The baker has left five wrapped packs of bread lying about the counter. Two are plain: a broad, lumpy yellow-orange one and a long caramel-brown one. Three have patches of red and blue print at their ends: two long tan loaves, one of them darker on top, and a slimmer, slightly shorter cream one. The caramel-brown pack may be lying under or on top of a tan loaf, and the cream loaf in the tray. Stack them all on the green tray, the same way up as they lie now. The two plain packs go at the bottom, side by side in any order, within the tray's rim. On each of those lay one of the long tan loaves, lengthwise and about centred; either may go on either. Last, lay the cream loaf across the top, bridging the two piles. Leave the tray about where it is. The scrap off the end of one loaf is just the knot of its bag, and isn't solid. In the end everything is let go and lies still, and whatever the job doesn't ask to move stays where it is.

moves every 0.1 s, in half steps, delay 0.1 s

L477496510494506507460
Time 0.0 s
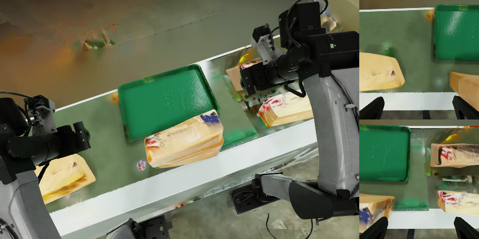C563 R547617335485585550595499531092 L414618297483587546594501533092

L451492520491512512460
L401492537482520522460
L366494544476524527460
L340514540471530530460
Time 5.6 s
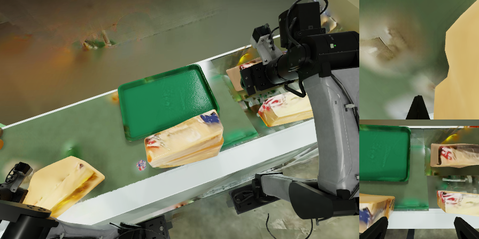C563 R547617335485585550595499531092 L339680266480597517594523477000

L549488501507506481500
L545488504507504483500
L545488504507504483500
L543488501507502483500
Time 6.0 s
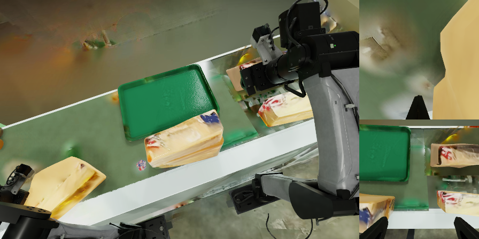C563 R547617335485585550595499531092 L340680266482597517594522475000

L543488501507502483500
L543488501507502483500
L543488501507502483500
L543488501507500483500
L543488501507500483500
L543488501507500483500
L543488501507500483500
L543488501507500483500
L543488501507500483500
L539490500504500485500
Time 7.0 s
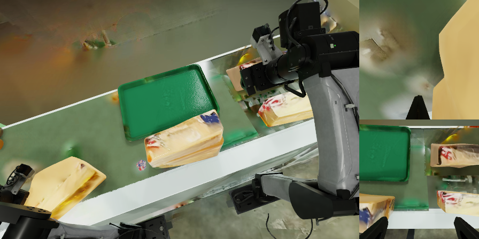C563 R547617335485585550595499531092 L341680266483597519594521474000

L534494499501500488500
L525498499501500490500
L519502499500500492500
L517502498500500492500
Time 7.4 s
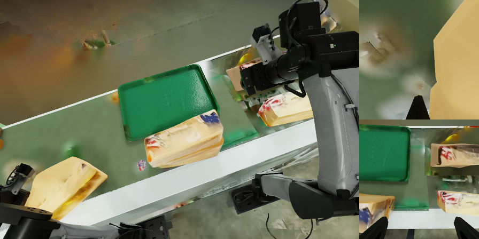C563 R547617335485585550595499531092 L344679266486597520595519475000

L515502498500500494500
L515502498500500494500
L515502498500500494500
L513502497500500494500
L513502497500500494500
L500500484501504488500
L486498469504506485500
L474498451508510479540
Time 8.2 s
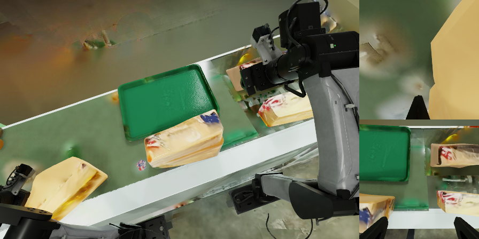C563 R547617335485585550595499531092 L344678266488597522595518474000

L467510446509514475540
L504524447509516473540
L540528453509518473528
L567524458509518475520
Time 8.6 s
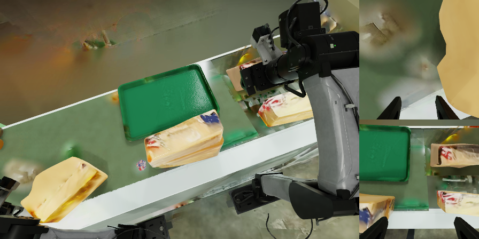C563 R547617335485585550595499531092 L340676254496596526595512472061

L575526460508516477507
L572516464507514481500
L562498469508512488500
L545488494508510494500
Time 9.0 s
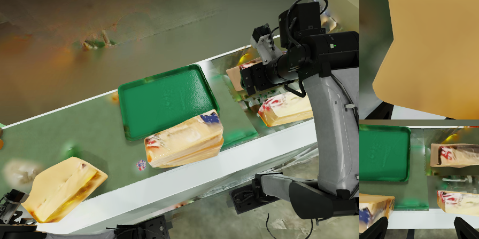C563 R547617335485585550595499531092 L349681248508595529594502467067

L537488516505508495500
L545492527503498497500
L555496525503490497500
L557496526502482501500
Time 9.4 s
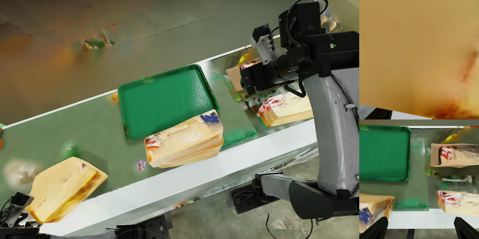C563 R547617335485585550595499531092 L357681248511594531594500466067

L545494525501476504500
L538496527500472506500
L537498531502470507500
L537500533502470507500
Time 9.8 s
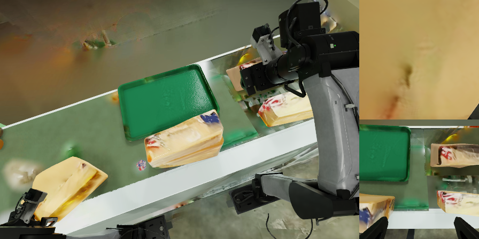C563 R547617335485585550595499531092 L369680250510594532597498475067

L536500537503468505500
L536500543503470503500
L537500547503470503500
L533500546503470503500
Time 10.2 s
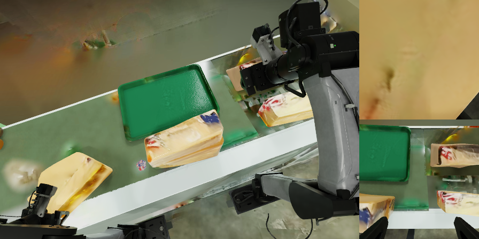C563 R547617335485585550595499531092 L378680254504595532599500488067

L529500545503470503500
L510500534503478503500
L494500523503484503500
L482500514503490503500
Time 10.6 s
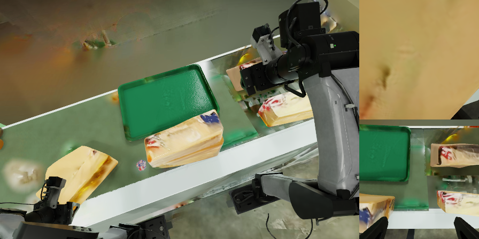C563 R547617335485585550595499531092 L385680258500595532600500500067

L482500512503494503500
L484500512503496505500
L484500512
L485500510
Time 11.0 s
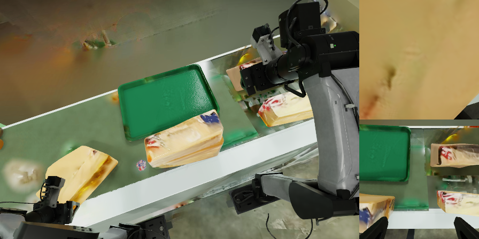C563 R547617335485585550595499531092 L385680259500595532600499501067

L485500510
L485500510
L485500510
L485500510
L487500511
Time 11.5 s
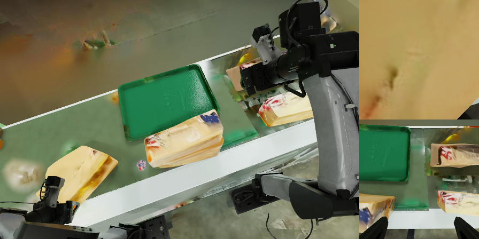C563 R547617335485585550595499531092 L384680259499595533600500502067

L490500508
L493500504
L496500501
hold
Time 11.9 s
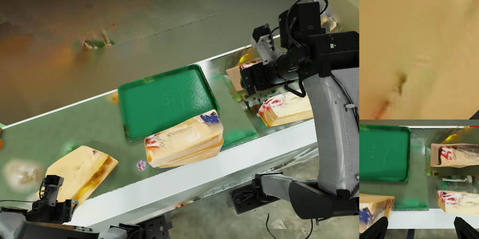C563 R547617335485585550595499531092 L383680260498594533600502502067

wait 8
L501500482
L506500462
L511498443500500500460
L518498432498504499460
L545496442498512499460
L568494454497518497473
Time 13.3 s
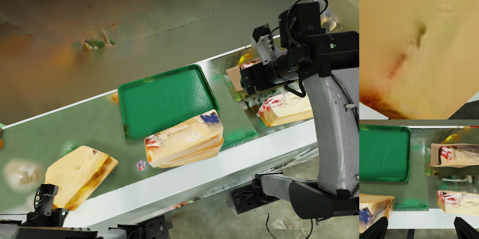C563 R547617335485585550595499531092 L381680252494594533600504506023

L595494486494528498483
L609494511494534500500
L616500548491540502500
L615502575489544503500
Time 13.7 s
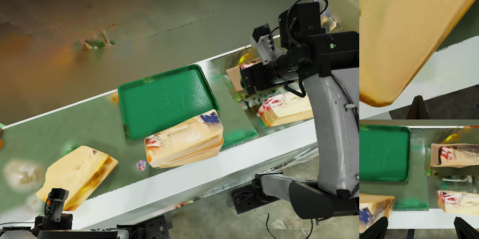C563 R547617335485585550595499531092 L391678251493594534599509496000

L610506592484546504500
L600510589481538507500
L580514578481526509500
L556514569482516512500
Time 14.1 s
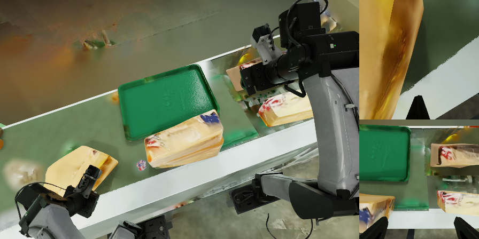C563 R547617335485585550595499531092 L410677270501595533592512463000

L531512562486506515500
L518512565488502515500
L507510560490500516500
L498502562493500517500
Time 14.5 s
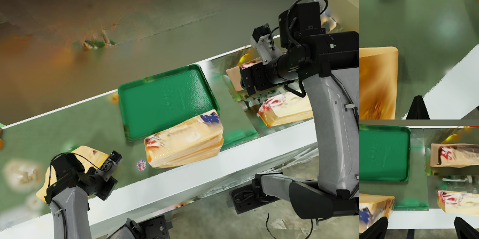C563 R547617335485585550595499531092 L423681282504597525585510449000

L484492545499496518500
L473488530502492517500
L471488515502492515500
L473490509501494513500
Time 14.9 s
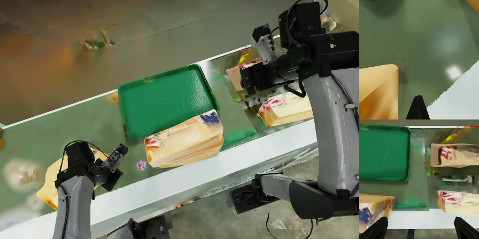C563 R547617335485585550595499531092 L424681286502597524585511448000

L475490510501496513500
L475490510501496513500
L475490510501496513500
L477490510501498513500
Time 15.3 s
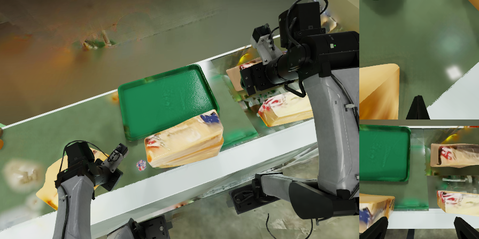C563 R547617335485585550595499531092 L423681286501597524585512449000

L477490508501498513500
L477490508501498513500
L477490510501498513500
L477490508501498513500
L477490508501498513500
L477490508501498513500
L477490508501498513500
L477490508501498513500
L479490509501498511500
L485492508500498506500
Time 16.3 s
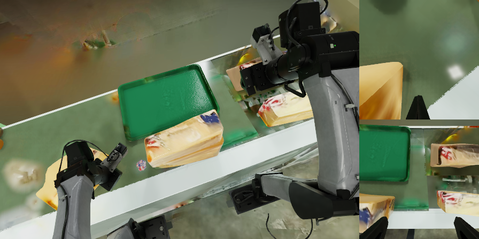C563 R547617335485585550595499531092 L422681287498597524585514450000

L493496504
hold
hold
hold
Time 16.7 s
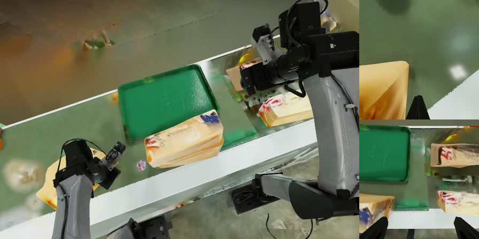C563 R547617335485585550595499531092 L421680287496597524585516450000

L490502508
L479500515
L471500523
L468498527501498502500
L460498535504492501500
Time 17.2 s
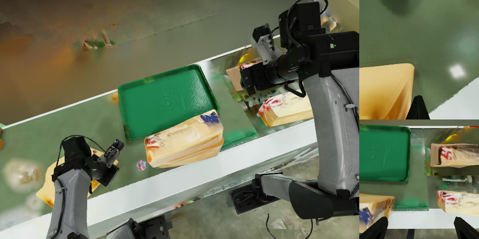C563 R547617335485585550595499531092 L418680290496597523586515451000

L453498543504484501500
L444498553506476502500
L438496560508468502500
L435496557508464502500
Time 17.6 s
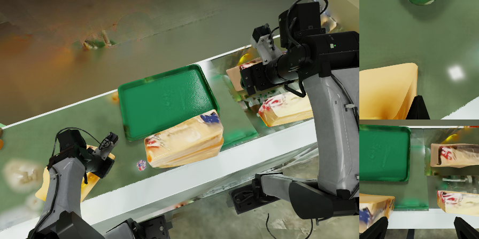C563 R547617335485585550595499531092 L413680296496597523589514457000

L430496553508460502500
L429498549508460502500
L428498545506460502500
L425498540506460502500
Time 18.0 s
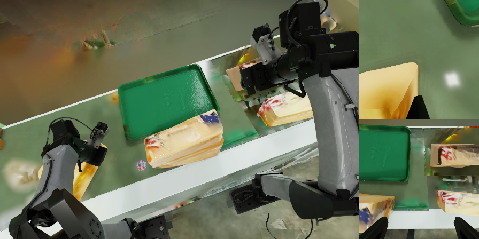C563 R547617335485585550595499531092 L404680305492597524595514472000

L422498537505460503500
L421500530505460503500
L422502529503460503500
L423502523503462503500
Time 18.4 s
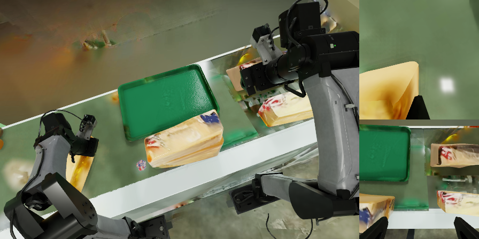C563 R547617335485585550595499531092 L394679312488596525598515490000

L423502518503464503500
L428502512503466503500
L431504510501468502500
L464494503499476502500
